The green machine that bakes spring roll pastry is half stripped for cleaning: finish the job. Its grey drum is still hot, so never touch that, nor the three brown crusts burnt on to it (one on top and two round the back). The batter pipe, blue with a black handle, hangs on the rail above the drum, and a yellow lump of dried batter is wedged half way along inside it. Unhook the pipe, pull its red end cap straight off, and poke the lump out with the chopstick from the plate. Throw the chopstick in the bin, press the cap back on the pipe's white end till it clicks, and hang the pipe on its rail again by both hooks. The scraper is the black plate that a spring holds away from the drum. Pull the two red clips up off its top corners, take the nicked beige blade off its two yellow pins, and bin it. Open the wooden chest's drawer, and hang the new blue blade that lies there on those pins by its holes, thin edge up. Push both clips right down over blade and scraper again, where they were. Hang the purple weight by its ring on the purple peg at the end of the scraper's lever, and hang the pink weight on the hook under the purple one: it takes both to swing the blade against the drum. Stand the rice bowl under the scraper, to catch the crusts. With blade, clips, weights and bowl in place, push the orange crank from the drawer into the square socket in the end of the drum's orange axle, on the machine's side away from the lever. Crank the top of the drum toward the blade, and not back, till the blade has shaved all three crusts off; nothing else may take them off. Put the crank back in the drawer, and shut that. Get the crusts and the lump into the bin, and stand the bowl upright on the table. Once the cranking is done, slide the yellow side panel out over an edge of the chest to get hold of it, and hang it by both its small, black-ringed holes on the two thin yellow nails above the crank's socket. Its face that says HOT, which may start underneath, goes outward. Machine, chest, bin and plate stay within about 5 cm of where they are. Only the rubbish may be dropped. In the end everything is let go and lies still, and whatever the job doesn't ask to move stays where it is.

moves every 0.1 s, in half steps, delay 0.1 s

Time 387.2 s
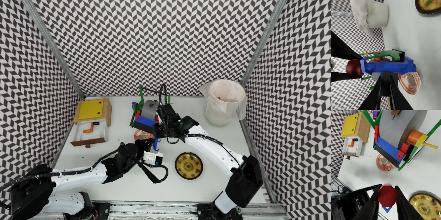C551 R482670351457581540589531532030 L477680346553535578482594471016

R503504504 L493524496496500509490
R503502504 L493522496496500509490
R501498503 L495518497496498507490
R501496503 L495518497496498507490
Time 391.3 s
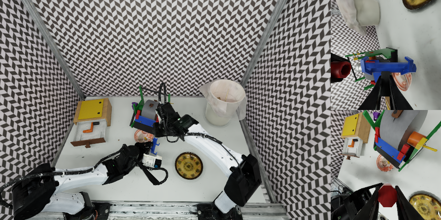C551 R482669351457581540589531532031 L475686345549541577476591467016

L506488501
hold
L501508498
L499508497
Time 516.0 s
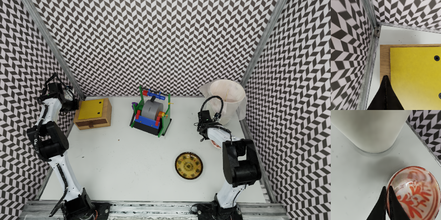C551 R563708369542582539580486442006 L354690411494584554599500512000

R519520489490502488494
R518516491490502488494
R517516488490502488494
R517516488490502488494
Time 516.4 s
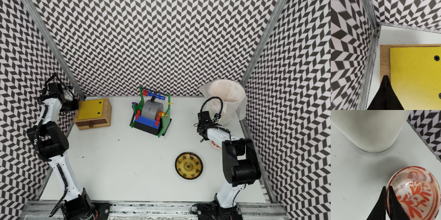C551 R563709369543582539580486442006 L354690411494584554599500512000

R514514489492502489494
R512512490492502494494
R506510492495502497494
R502510492
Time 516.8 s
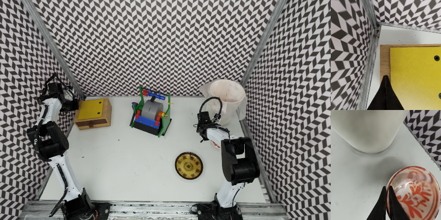C551 R565709368547580537579481442006 L354690411494584554599500512000

R499508493
R499508493
R499508493496500503530
R497508492496500503530
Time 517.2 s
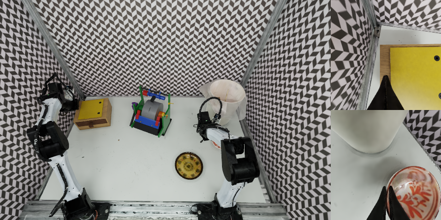C551 R565710368548580537579480442009 L354690411494584554599500512000

R496506494496500503522
R496498500
R496494503
R497494505
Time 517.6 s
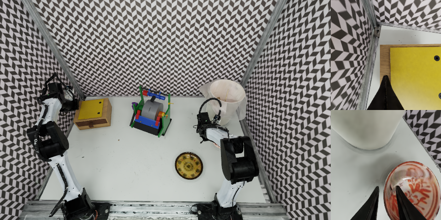C551 R565711367548581534579478442034 L354690411494584554599500512000

R497494505
R497494505
R498492504
R500492504
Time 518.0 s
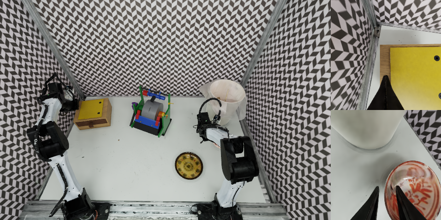C551 R565712367547581534579479442034 L354690411494584554599500512000

R500492504
R500492504
R500492504
R500492504
R500494504
R500494504
R501494503
R501494503
hold
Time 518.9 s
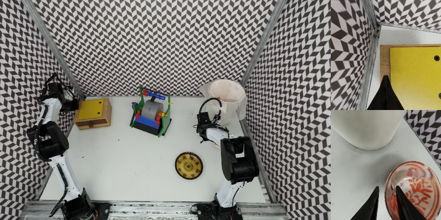C551 R564711367547581535579479442034 L354690411494584554599500512000

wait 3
L499506497
L500512496
L498516495498498499500
L499516493
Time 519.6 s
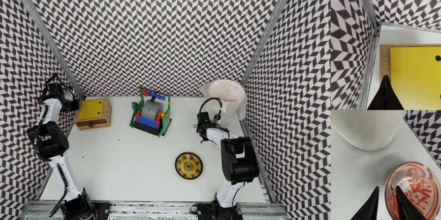C551 R564711367547581535579480442034 L354692411494584553599499512000

L497510496
L497510496
L497510496
L498506499
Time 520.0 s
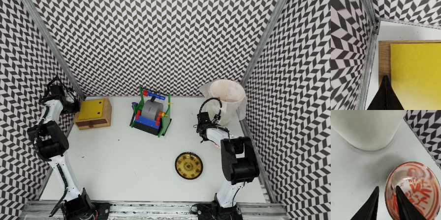C551 R564711367547581535579480442034 L354695410494585552599499512000

L496510498
L496510498
L498512495
L500500500500500500500
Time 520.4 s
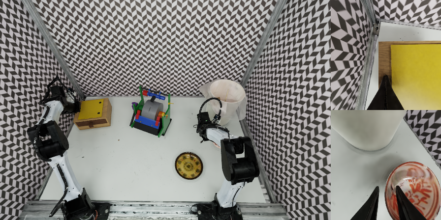C551 R564711367547581535579480442034 L354696411494584554599500512000

L500500500
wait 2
L506500501500502500500
L514500503
L522502504500504500500
L526502506500506500500
L538502508500508500500
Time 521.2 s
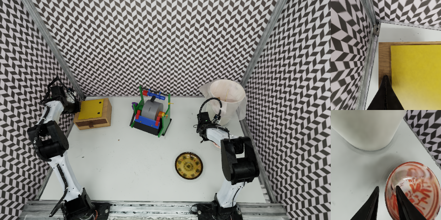C551 R564711367547581535579480442034 L354696411493584554599500512000

L546502510500510500500
L551502510500510500500
L555502510499512497500
L564502510499512497500
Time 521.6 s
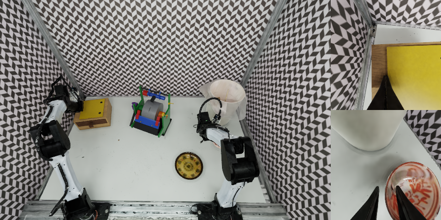C551 R564711367547581535579480442034 L358695413494583555600502509000

L567502509500514496500
L551502505498510495500
L547502504498510495500
L546502503498510495500
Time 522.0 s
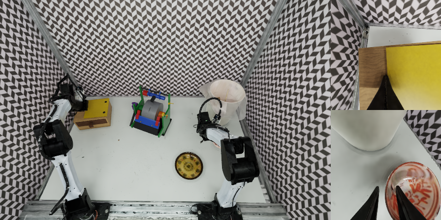C551 R564711367547581535579480442034 L365696415495583555600503505000

L546502503498510495500
L544502502498510495500
L544502502498510495500
L541502503499508493500
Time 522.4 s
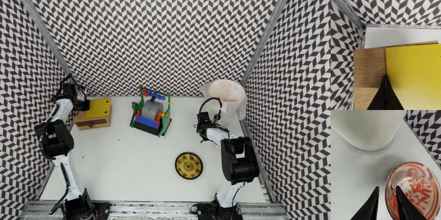C551 R564711367547581535579480442035 L368696416496583555600503503000

L541502503499508493500
L544502502499510493500
L544502502498510495500
L538502501498508495500
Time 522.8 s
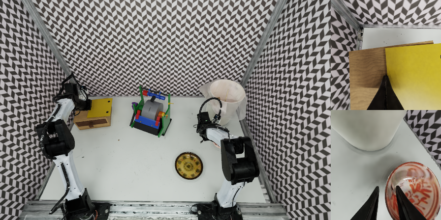C551 R564711367547581535579480442035 L370696416497583555600503501000

L531502500499508493500
L527502500499506493500
L523502498499506493500
L523502498499506493500
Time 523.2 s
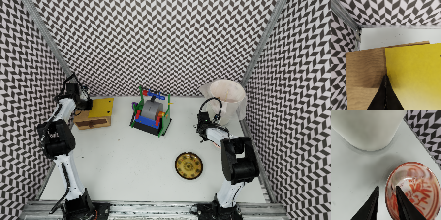C551 R564711367547581535579480442035 L372696417498583555600503500000

L523502498499506493500
L523502498498506495500
L521502499498504495500
L515502496
L508502497
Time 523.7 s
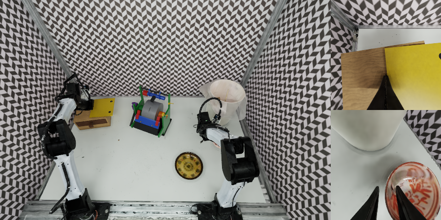C551 R564711367547581535579480442035 L374696417500583555600501498000

L502502496
hold
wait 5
R486478488 L495480497
R473454478 L490460497
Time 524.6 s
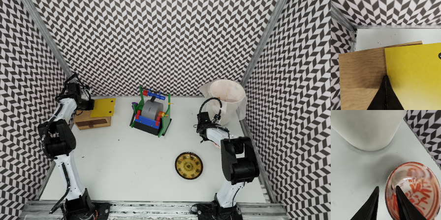C551 R564711367547581535579480442035 L375696417501583555600500497000

R467440472 L491448500
R463428470 L487444507
R464432478507500504500 L485462499505496503540
R463442479510498507500 L487480489504494502540
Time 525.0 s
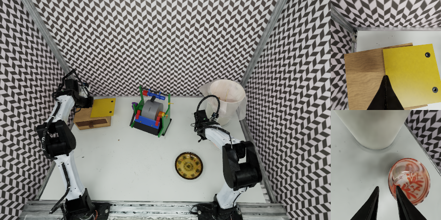C551 R559702365545581537581481444035 L376689416504584554600498496007

R456440485514494512500 L494480463508490497538
R444434492519492516500 L499464444514486494513
R435428496521488520500 L503440436524484492507
R449446499518492518500 L492428471529486496500
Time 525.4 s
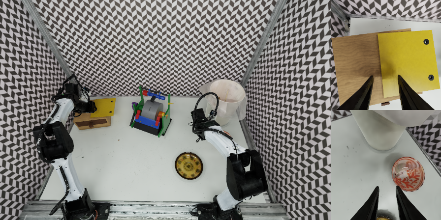C551 R552693364540580544584488446035 L379692406508587549600492498052

R450446497518492518500 L492430480531484496500
R447446498517490520500 L494444477530482493500
R435434501520488523500 L499460453526478488500
R447442503517490520500 L493460470524482492500
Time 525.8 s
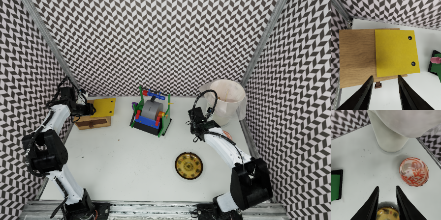C551 R544685364531579553587499451035 L383685396510582556599486502052

R446440500519490521500 L489452486529480492500
R445442499519490521500 L487456494530478488500
R434434498522486522500 L492468480530474486500
R446442500519490521500 L487468491525478490500
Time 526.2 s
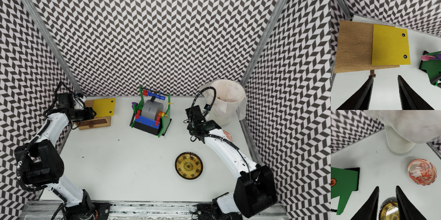C551 R536676364521576562590510457035 L387682389513577562597478508052

R447438503521490521500 L485464499528476489500
R444432505522490522500 L486464506531476487500
R430424505525486526500 L490474497530474484500
R443434507522490522500 L487472504526478488500
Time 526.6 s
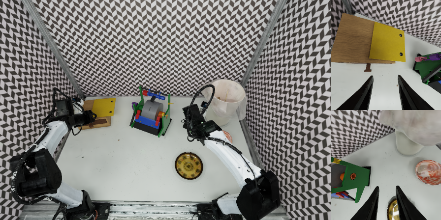C551 R529669364512572568591520463035 L389682384514572568594468514052

R443428507524490523500 L486464511530478490500
R440426508524488523500 L487464512531476487500
R429416507527486527500 L492472503532474485500
R444428505524488523500 L487470509528478489500
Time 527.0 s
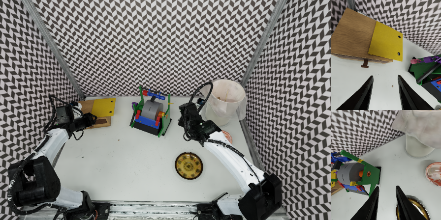C551 R520661365502567575591529471035 L391682381514566574589459520052

R445424506525490526500 L488466514530478488500
R442422504525488526500 L492464516531478487500
R430410505529486528500 L496470509532474485500
R442422504526488524500 L492468512528478489500
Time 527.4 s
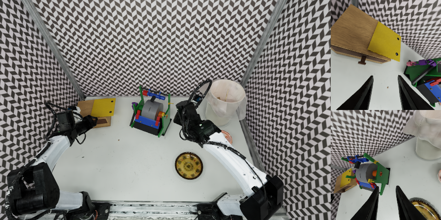C551 R513652365492559580590539480035 L392683378514560579583449524052

R444422505525488526500 L488466514530476488500
R442420504525488526500 L484464514533474488500
R430406505528484530500 L487470509532470485500
R442420504525486526500 L484466514530474490500
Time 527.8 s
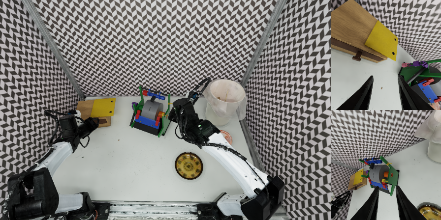C551 R505643366483551585587548489035 L396684377515553583575439526052

R441424506523486525500 L483462516530472490500
R436430506523486525500 L481460515533470488500
R424418504527484527500 L483466507534468486500
R436432506522486522500 L479466510530472490500
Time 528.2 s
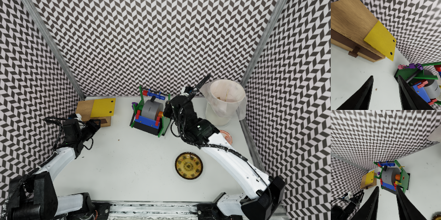C551 R497633366473540588583556500035 L398684375513547587567431527052

R438432507521486524500 L479460512530472488500
R437428509521486524500 L479456510534470486500
R426416505525482526500 L484462505535468484500
R438432503522486522500 L481464506530470488500
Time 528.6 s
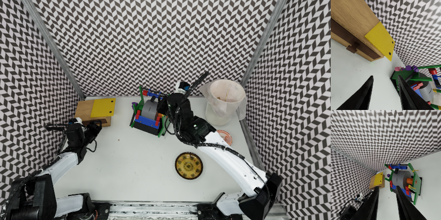C551 R489624367465529589578562510035 L400685374510541591559424528052

R459454502516490517500 L480460508535466484500
R477474502510494512500 L483460507540460478500
R483482503506494510500 L489468504542456470500
R483486503505494507500 L488472505544454466500
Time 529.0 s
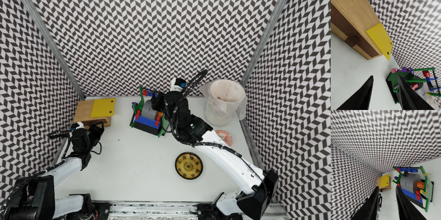C551 R484619367461522589574566516035 L403686373505533594548417526052

R483488503505496507500 L483474516546450462500
R487490503504496506500 L482472522548448462500
R491492500502498505500 L484474537549446460500
R496494500 L483476547553446457500
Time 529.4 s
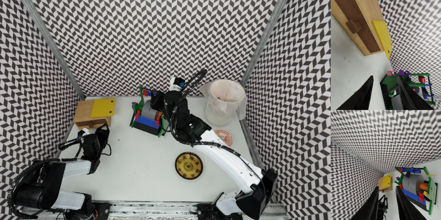C551 R483618367459519589572567519035 L409692374496524597531408524052

R498496499 L478476561551450461500
L475464568550454467500
L473452563547460472500
L473456549541466476500
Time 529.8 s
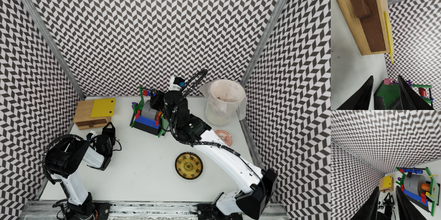C551 R482617367458518589571568519035 L411698383483515597514403517052

L475472537532472480500
L475484528525476486500
L476488521520478487500
L478486518518480491500
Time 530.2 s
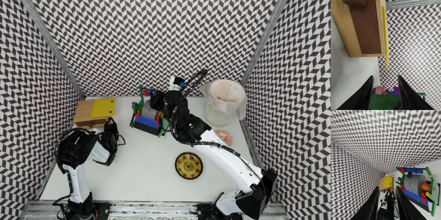C551 R482617367458518589571568519035 L412697389477506597505400508052

L479486516516482490500
L479490514515482492500
L479496514514482494500
L479496514513482493500
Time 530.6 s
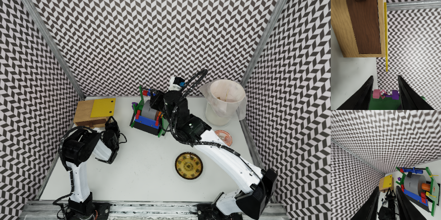C551 R482617367458518589571568519035 L412697392475504597502400505052

L478494509512484495500
L476488504512484495500
L476490499511486496500
L476492499510486498500
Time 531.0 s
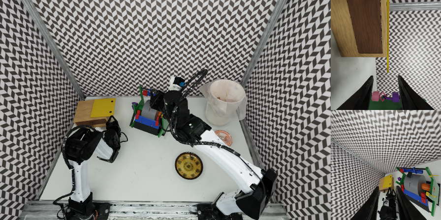C551 R482617367458518589571568519035 L412697393473503596500400503052

L476492499510486498500
L476492499508486497500
L480490499508488497500
L485488499507492499500
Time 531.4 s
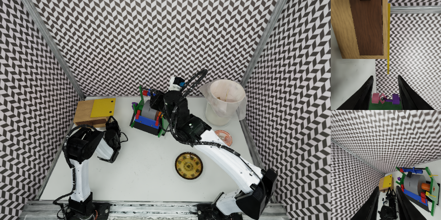C551 R482617367458518589571568519035 L411698393470502596500400502052

L489492499504496500500
L494498499
hold
hold
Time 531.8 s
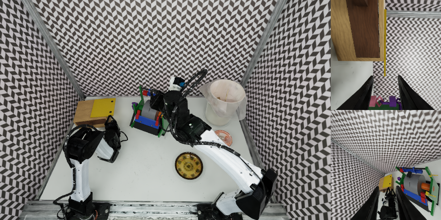C551 R482617367458519589571568519035 L410696393468499595499400498052

L500504500
L500504500
L500504500
L500504500
hold
L500504500
L500504500
L500504500
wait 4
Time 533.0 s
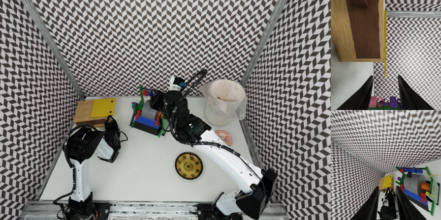C551 R482617367458519589571568519035 L410696393468499595500400499052

hold
hold
L497500514
L494502526
L495500527
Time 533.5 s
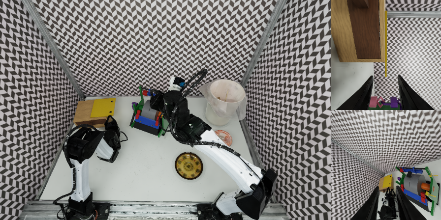C551 R482617367458519589571568519035 L409696394467500595500400499052

L497500528
L500500527
L500500527
L501498521
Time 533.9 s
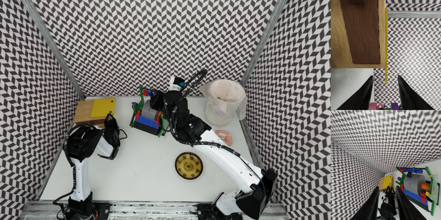C551 R482617367458519589571568519035 L408697397467499594500400499052

L502500519
L502500519
L500498522
L497498523
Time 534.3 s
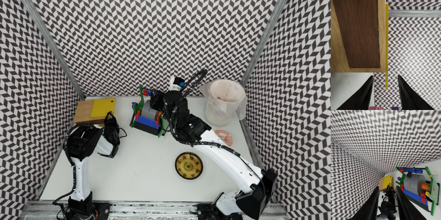C551 R482617367458519589571568519035 L407697400467500594500400500052

L500498518
L503498513
L505498507
L505498507
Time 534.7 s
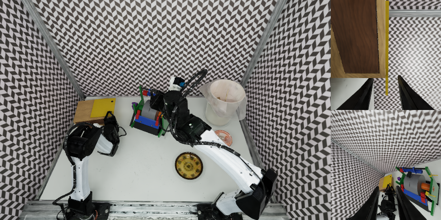C551 R482617367458519589571568519035 L406697402467500594500400500052

L504496504
L504498504
hold
L502498501502500501460
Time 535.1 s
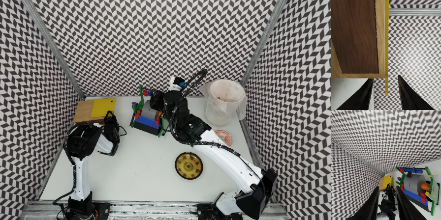C551 R482617367458519589571568519035 L407697402468500595500400500052

L501500498500500500460
L501500498500500500467
L501498498502500501488
hold
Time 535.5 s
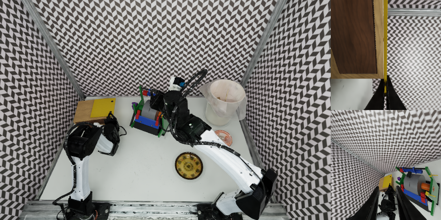C551 R482617367458519589571568519035 L407696403468499595500400499005

hold
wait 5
L498484499
L499464497
L503438495499500497497
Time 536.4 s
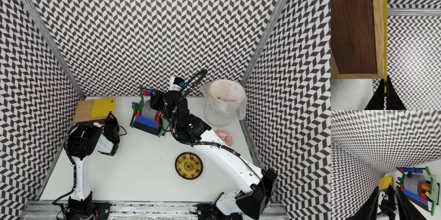C551 R482617367458519589571568519035 L407696403468499595500400499005

L504410491
L516374477508504488497
L530340463519506480497
L529356470523506480497
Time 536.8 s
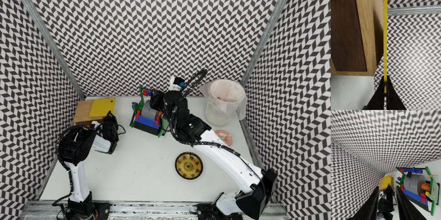C551 R482617367458519589571568519035 L408689400469506595500400506005

L533348465528508476497
L530350457525506472497
L541342445525508468497
L534358454525506472497
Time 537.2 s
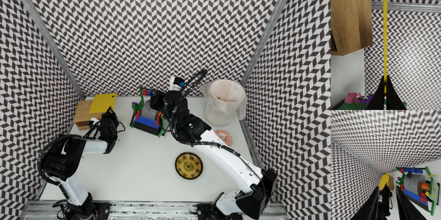C551 R482617367458519589571568519035 L414676396474504596492400502005

L538356452529506470497
L548372448526506466497
L567364437526508462497
L554372451529506465497
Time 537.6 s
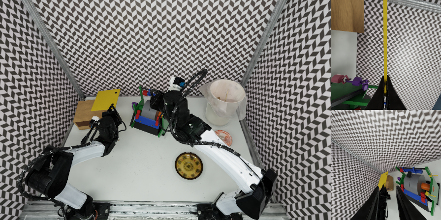C551 R482617367458519589571568519035 L423663389480502598482402499005

L547374456531504464497
L537384462531498464497
L545386455530498462497
L536386460530500466497
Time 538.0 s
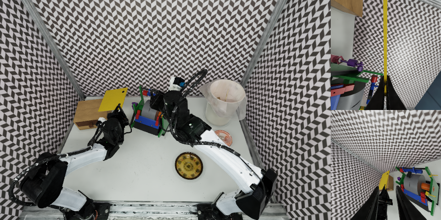C551 R482617367458519589571568519035 L434657383485500599473404496005

L536380460532502462497
L535376457533500461497
L544372453533500456497
L534378459534500459497
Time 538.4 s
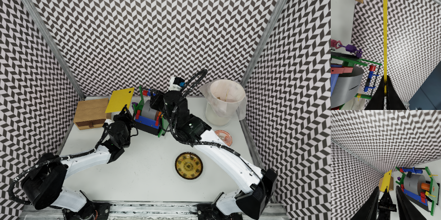C551 R482617367458519589571568519035 L444654379489498599467406494005

L534378459533502456497
L534384459531500455497
L547386454530502454497
L538398463527502460497
